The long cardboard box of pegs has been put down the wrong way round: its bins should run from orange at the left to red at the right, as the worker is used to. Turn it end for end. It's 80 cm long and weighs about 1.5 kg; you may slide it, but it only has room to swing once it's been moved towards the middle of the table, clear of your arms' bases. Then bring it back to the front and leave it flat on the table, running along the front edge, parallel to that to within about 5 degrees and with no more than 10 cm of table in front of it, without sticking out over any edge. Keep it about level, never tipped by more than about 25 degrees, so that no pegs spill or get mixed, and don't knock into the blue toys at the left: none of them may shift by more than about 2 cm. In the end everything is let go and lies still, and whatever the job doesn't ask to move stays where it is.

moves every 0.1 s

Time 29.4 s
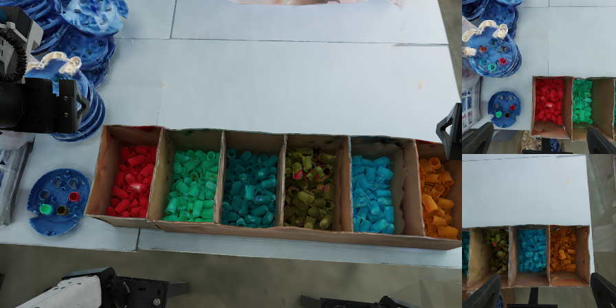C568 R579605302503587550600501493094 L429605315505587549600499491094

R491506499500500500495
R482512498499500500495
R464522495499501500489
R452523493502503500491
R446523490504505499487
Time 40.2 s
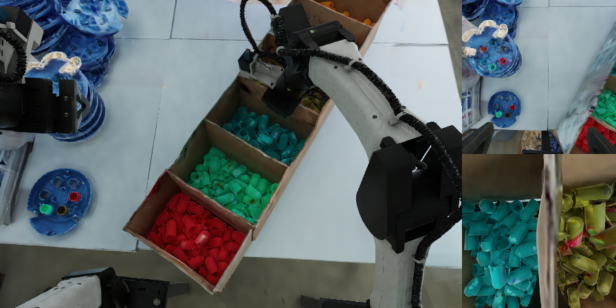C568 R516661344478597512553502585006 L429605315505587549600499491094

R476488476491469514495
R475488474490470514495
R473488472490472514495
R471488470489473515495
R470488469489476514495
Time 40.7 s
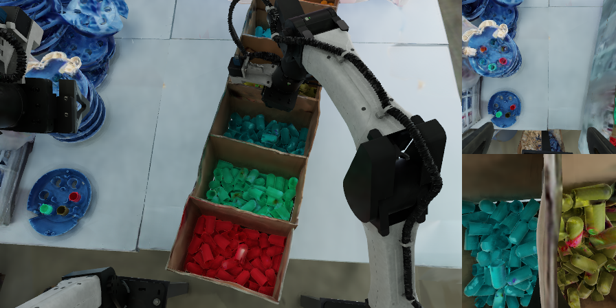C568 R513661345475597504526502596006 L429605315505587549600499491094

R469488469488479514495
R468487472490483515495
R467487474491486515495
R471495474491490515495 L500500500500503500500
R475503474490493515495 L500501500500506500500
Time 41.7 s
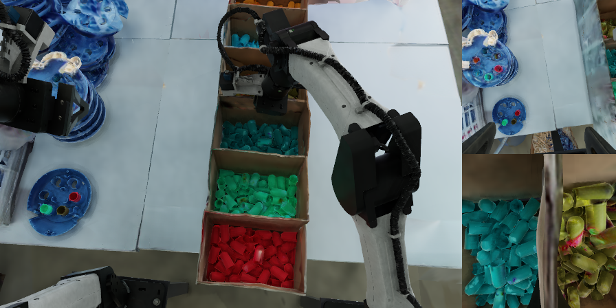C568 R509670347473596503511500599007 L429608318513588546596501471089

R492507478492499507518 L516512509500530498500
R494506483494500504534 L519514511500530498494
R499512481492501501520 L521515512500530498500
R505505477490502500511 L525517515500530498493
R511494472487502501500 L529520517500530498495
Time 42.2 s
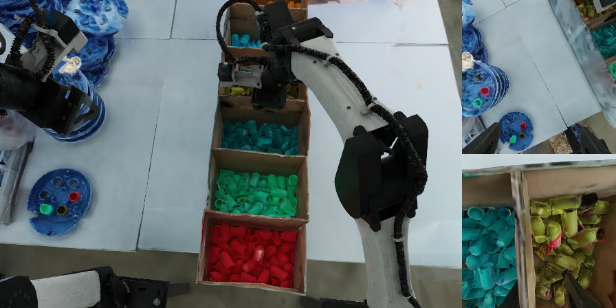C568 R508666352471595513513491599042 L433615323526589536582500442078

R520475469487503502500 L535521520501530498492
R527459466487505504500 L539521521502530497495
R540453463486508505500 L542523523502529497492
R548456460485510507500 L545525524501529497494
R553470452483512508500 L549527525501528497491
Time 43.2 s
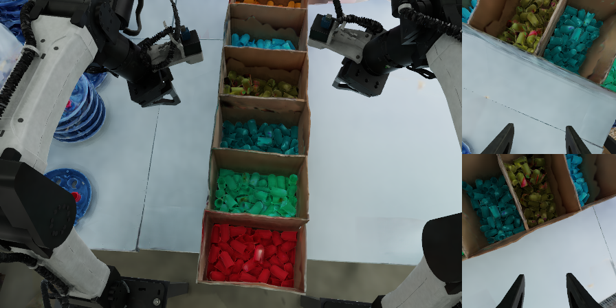C568 R547629341471590532545483588045 L468638341541591510526498404050

R538515437484511518500 L567524518501526496495
R535514438487511518500 L568524513501526496500
R530514440489509518500 L566522507500524497500
R526515441489507518500 L565521502499522497500
R513518450489503518500 L551516496498516497500
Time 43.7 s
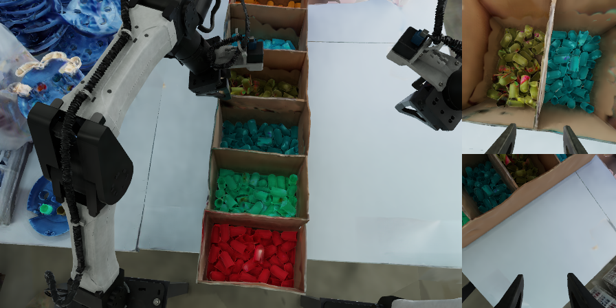C568 R571623325474587543565483574046 L494649348543590501496502400047

R502522456488500518500 L538512492497512497500
R486528463486496518500 L519506490496507498500
R477531467485494518500 L510501493496505497500
R473531470484494517500 L504501492495503498500
R474531471484495517500 L503502492495503498500
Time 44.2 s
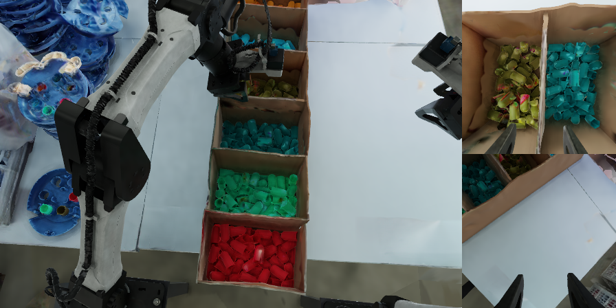C568 R576622322474585546567482572046 L502650348543590500489505401047

R474530471484495517500 L503504490494502498500
R474530471484495517500 L503504490494502498500
R477526474486496516500 L502504491494502499500
R481520479488497513500 L501503493495502499500
R485513485491498510500 L500501495497501500500
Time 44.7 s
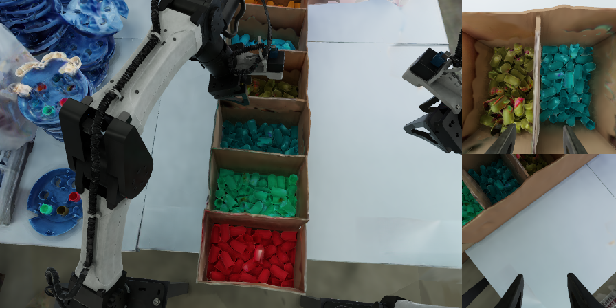C568 R572627317464586537565495575046 L502651346544589494488500401047

R489507491494499507500 L500499497
R493505495496499505500 L500498499
R497505498498500503500 L500498500
R499504500 L500498501
R501503501 L500498501
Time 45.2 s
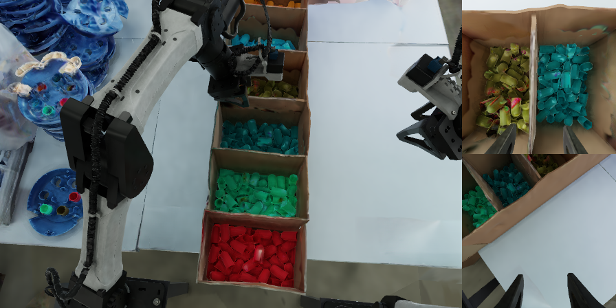C568 R569628315459585533565502576046 L502652345544589493487498401047

R502501502 L500498501
R502501502 L500498501
R502501502 L500498501
R502501502 L500498501
R502501502 L500498501
R502501502 L500498501
R501501502 L500498501
R501501502
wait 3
L508510506501500503500
L516522511501500507500
L515527511501500508500
L514545501497500512494
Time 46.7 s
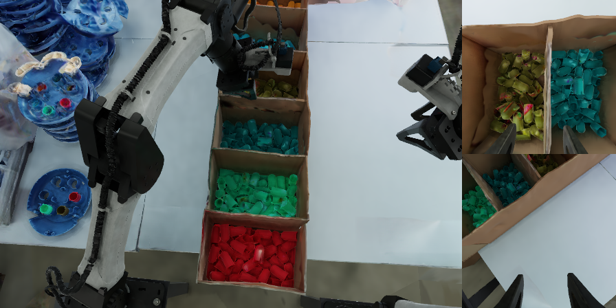C568 R569629315459585533565502576046 L506651350544590498486504401047

L509554495496499514494
L506548498498498512500
L505545500499498510491
L505545502499497508492
L503539503499497506484
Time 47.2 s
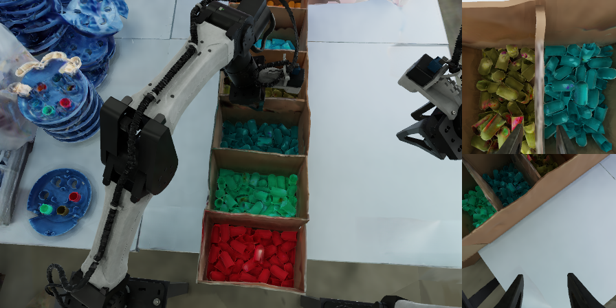C568 R569629315459585533565502576046 L510664347533594495486500401031

L501532502499498505488
L499525501499498504494
L499521501499499503500
L499520500498499503500
L499519500498499503500
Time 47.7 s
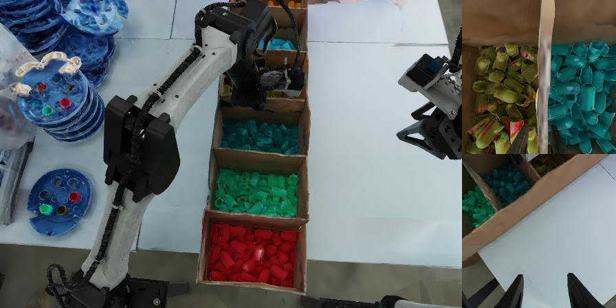C568 R569629315459585533565502576046 L510666348532595496486500401022

L498517499498499503484
L498512498499499503484
L499504499500500501486
L499500502501499501494
L499499502501499501494
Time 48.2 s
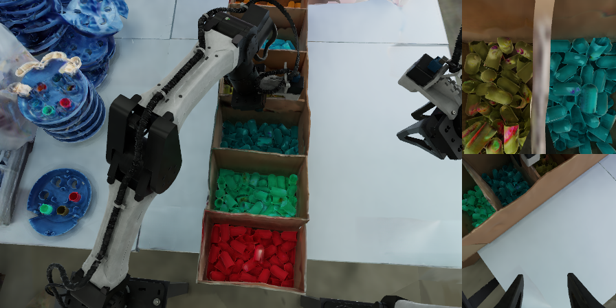C568 R569629315459585533565502576046 L510670347530595494487498401006

L499499502501500501494
L498494501
L498489501
L497479500
L497469500
L497461499
L496454498
L495455497
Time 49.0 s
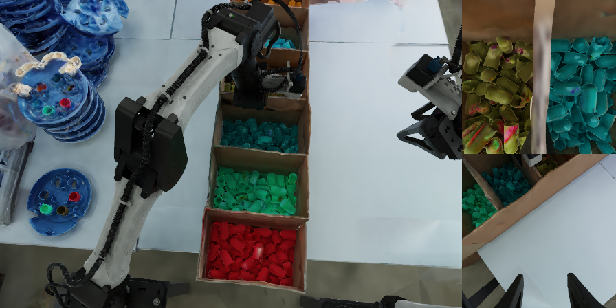C568 R569629315459585533565502576046 L510669348527596494486497401006

L495456495502499497494
L497457494501499496494
L497457493501499496494
L497457493502499496494
L497457493501499496494
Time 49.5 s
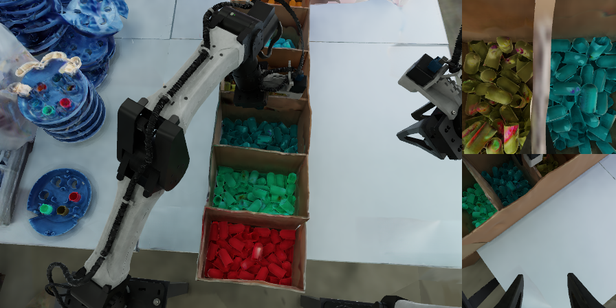C568 R569629315459585533565502576046 L510669348526596494486497401006

L497458493501499496494
L498459494501499495494
L501466496502500494494
L503471499503500494494
L504473501504500494494
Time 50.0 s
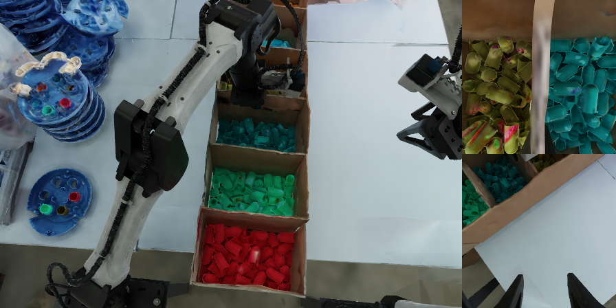C568 R569629315459585533565502576046 L508664346524597492487495401006

L504476501504500494494
L506480503504501494495
L507488505504501495495
L506497507504501497495
L505504508503501498495
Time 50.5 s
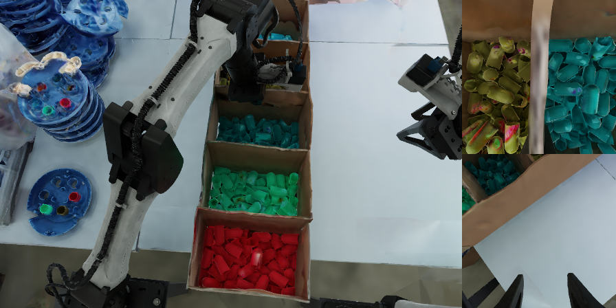C568 R569629315459585533565502576046 L508657344528596492487496401006

L504505507
L504505506
L504505506
L503505505
L502505504
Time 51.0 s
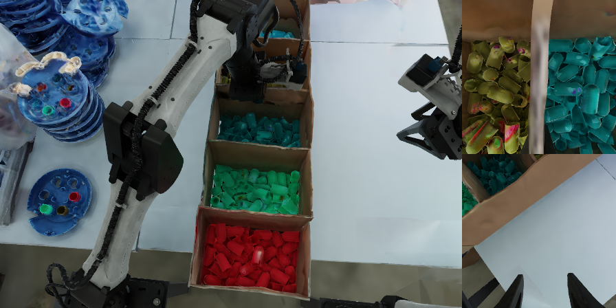C568 R569629315459585533565502576046 L509657346530595494487498401006

L501506502
L500506500
L500506499
L499506499
L499506499
L499506498
L499506499
L499506499
L499505499
L499505499
L498505503500495501495
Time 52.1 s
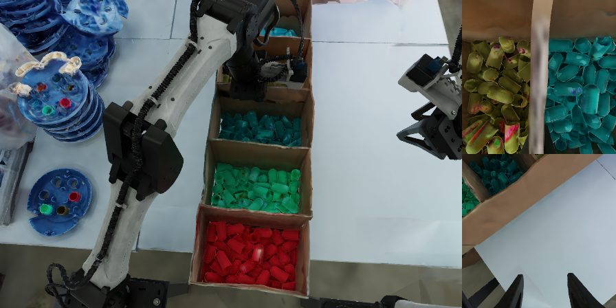C568 R569629315459585533565502576046 L509657346530595495487499401006

L497504508501490500495
L490503508501483500495
L483494508502476500495
L479482509504471500495
L478470512506466500495
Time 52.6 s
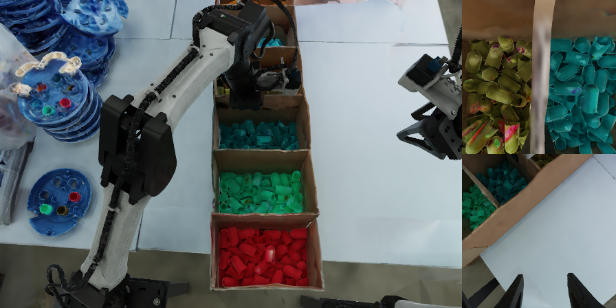C568 R569629315459585533565502576046 L507667346529596497500496400006

L480467512505463501495
L484470511505463501495
L493474512507465501495
L499477512508466501495
L505476512509467501495
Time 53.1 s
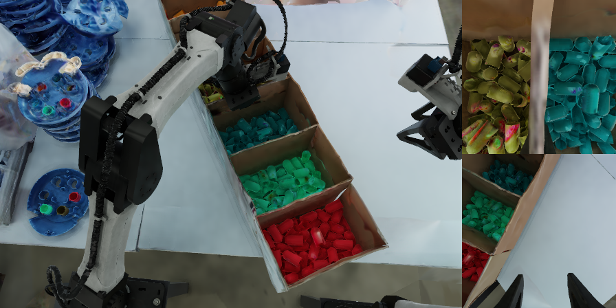C568 R569629315459585533565502576046 L502665348525597506538496407006

L509475511510467501495
L514473508511468500495
L518471506512468499495
L519469504513468499495
L519467504514467499495
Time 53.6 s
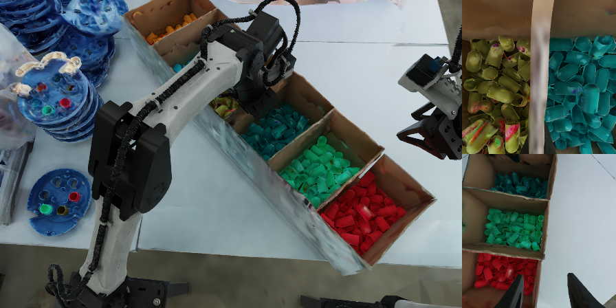C568 R569629315459585533565502576046 L508667346518598513565498424006

L518465503515467499495
L517465503516466499495
L516464501517466499495
L515463499518466499495
L513462495519465499495
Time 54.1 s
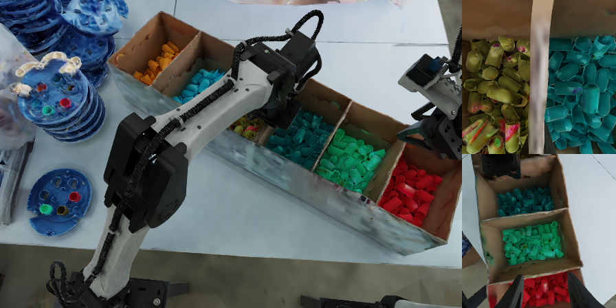C568 R569629315459585533565502576046 L518667337511598518585500447006

L511461492520465499495
L508460486521465499495
L505460482521465500495
L498461494521473500495
L494462493520476501495
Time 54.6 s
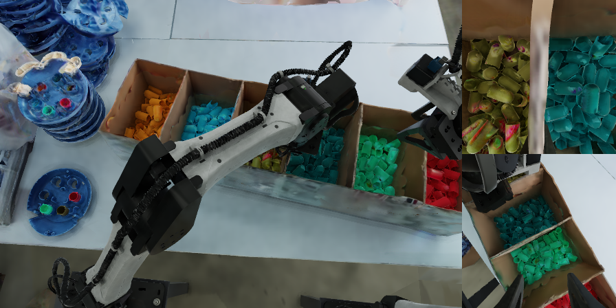C568 R569629315459585533565502576046 L525666324505597523596502472006

L490463489520478502495
L487463493521480503495
L485464489521481504495
L486465483520484504495
L488465488520487503495
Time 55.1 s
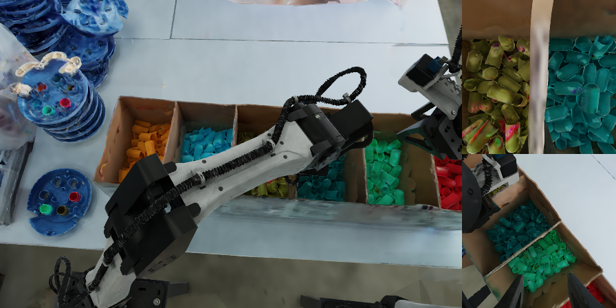C568 R569629315459585533565502576046 L526665312501597525599502488006

L490466496520490502495
L490475509520492502495
L488485519520493502495
L487495523519493503495
L487501523518494503495
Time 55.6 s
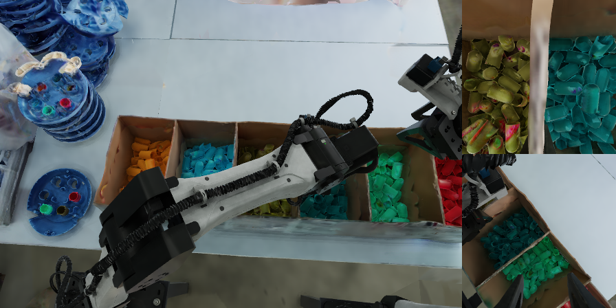C568 R569629315459585533565502576046 L527667304501597525599502490006

L488501522517495503495
L488502519515496504495
L487501515512497505518
L488504511509498505518
L490504508506499505533
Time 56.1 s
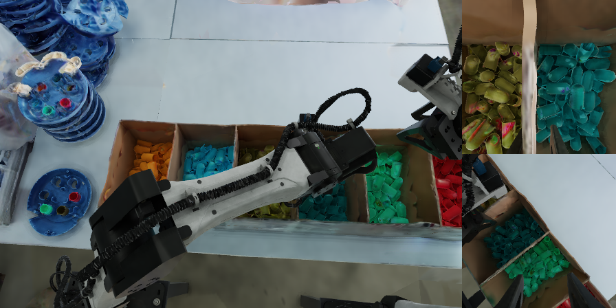C568 R569629315459585533565502576046 L529666305508595529599495490022

L486515501501500508520
L483513496501499511512
L480502494504499513500
L478482490508498513505
L477466487510497513505
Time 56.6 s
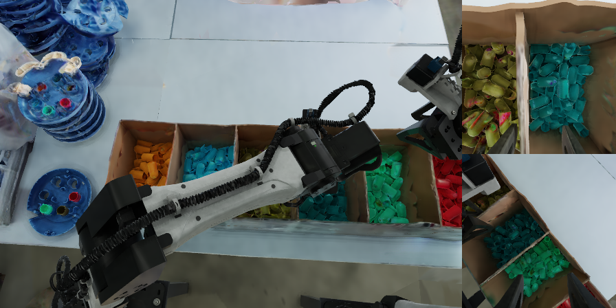C568 R569629315459585533565502576046 L531657303516594529598487488046

L476458484512496514506
L473459485513495516500
L469472490512493519500
L467483493511493521500
L467501500510493522500
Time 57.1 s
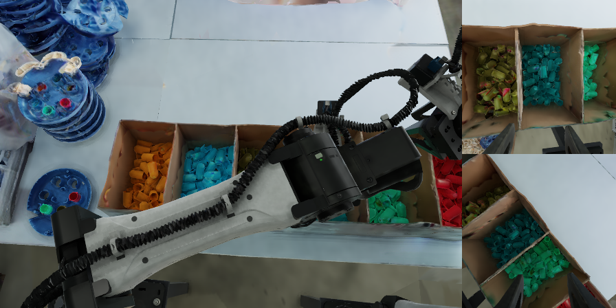C568 R569629315459585533565502576046 L533633294521591536598483486051

L469514505508493521500
L472521508508493520500
L476521510508494518500
L478520510508494517500
L479520510508495517500
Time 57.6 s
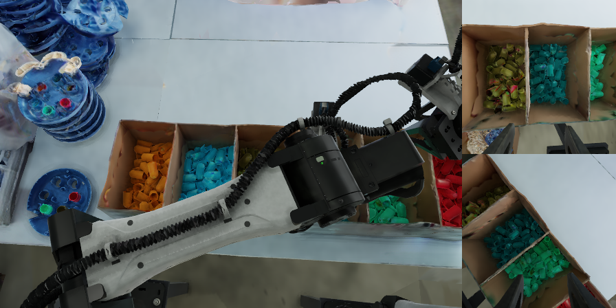C568 R569629315459585533565502576046 L529632294516591537599488488051

L481520510507495516500
L485519510507496514500
L489518510506497512500
L492514508505498509500
L495507507504499505500
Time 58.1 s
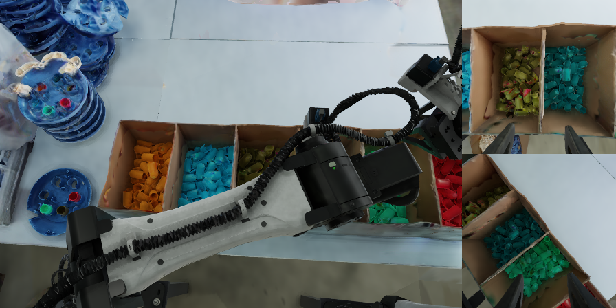C568 R569629315459585533565502576046 L525637295504591542600500491051

L498500505503500502500
L500498503
L501498501
hold
hold
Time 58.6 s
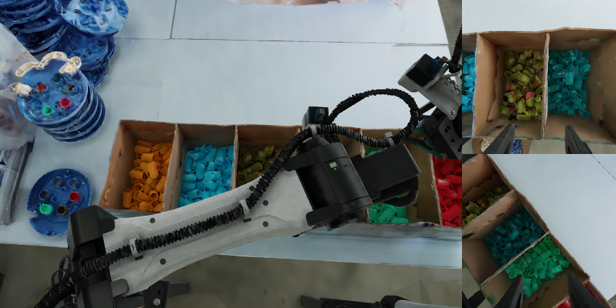C568 R569629315459585533565502576046 L525637296502590544600502491051

hold
hold
hold
hold
hold
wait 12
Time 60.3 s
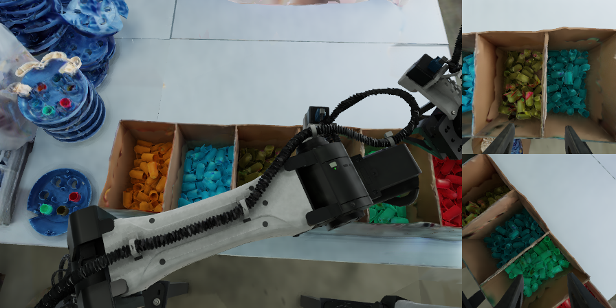C568 R569629315459585533565502576046 L525637296502590544600502491051

done
